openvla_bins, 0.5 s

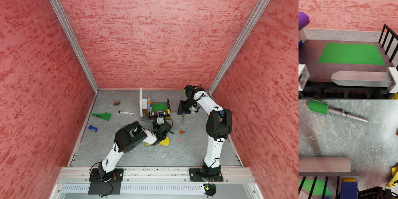R 231 102 931, -35 61 71, 3 77 -64, 16. L 73 135 945, -5 -62 79, 100 -3 4, 58. Camera 892, 1 -64 -77

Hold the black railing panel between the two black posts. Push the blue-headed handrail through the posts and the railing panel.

118 129 127 128 128 128 0 128 128 128 128 128 128 47
